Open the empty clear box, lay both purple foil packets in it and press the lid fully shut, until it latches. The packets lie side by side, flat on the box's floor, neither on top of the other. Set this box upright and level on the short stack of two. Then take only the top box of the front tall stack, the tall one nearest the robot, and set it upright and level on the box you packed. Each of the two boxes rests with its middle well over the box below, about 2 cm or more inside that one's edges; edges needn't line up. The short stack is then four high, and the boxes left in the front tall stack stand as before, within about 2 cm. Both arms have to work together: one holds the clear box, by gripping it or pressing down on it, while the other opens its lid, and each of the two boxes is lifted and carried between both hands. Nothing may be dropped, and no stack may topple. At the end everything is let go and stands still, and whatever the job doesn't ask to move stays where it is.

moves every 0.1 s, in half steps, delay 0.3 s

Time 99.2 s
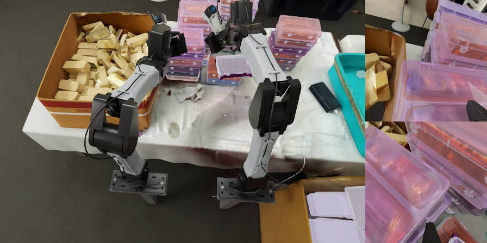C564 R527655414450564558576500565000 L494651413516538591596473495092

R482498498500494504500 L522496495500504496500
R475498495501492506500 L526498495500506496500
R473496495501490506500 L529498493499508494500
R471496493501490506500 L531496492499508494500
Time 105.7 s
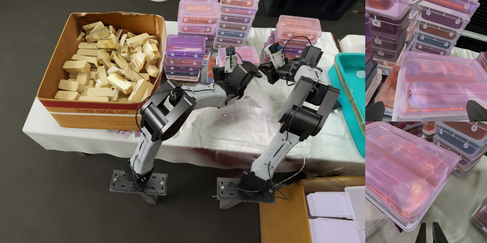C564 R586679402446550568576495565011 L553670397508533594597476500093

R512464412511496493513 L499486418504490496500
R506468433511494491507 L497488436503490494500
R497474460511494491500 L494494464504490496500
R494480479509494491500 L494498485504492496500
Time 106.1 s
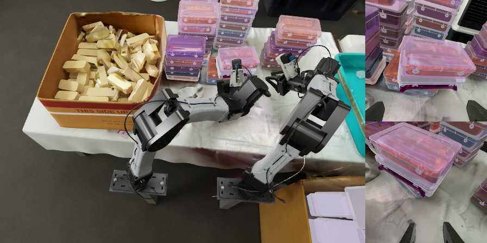C564 R591673385447550569577495563035 L555666379509533594597478499093

R490484487505496493500 L495502494504494498500
R490484487504498496500 L498504496
R493484489 L500504496
R493484489 L500500496
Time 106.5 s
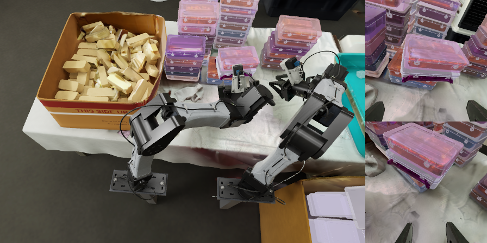C564 R593672379446549569576492565039 L555665373507532594597476501093

R495486493 L502502496
R497494494 L502504496
L502504498
L502504500
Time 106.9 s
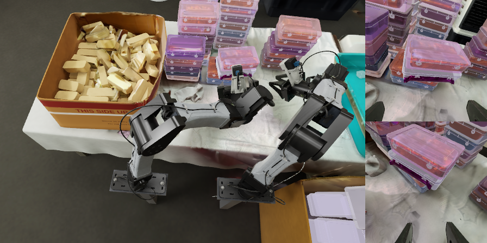C564 R592670378447549569575489565039 L554665373506532595597476502093

L502504500
L502504500
L502504500
L502504500
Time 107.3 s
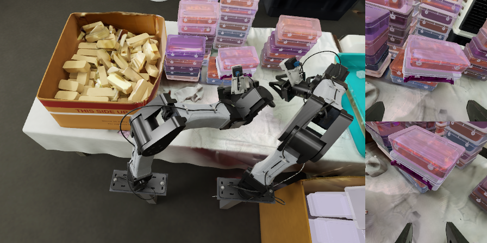C564 R592670378447549569575489565039 L554665373505531595597475502093

L502504500
L502504500
L502504502
L502504502
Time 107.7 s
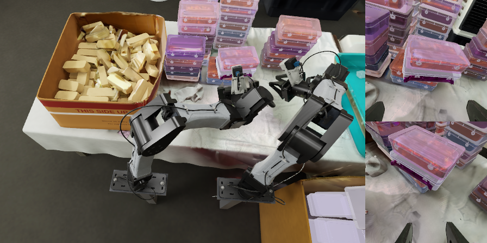C564 R592670378447549569575489565039 L554665373506531595597475502093

hold
hold
hold
hold
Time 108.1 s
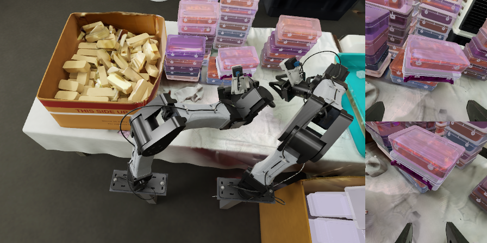C564 R592670378447549569575489565039 L554665373506531595597475502093

hold
hold
hold
hold
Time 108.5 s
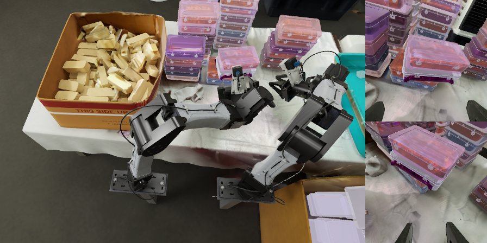C564 R592670378447549569575489565039 L554665373506531595597475502093

done
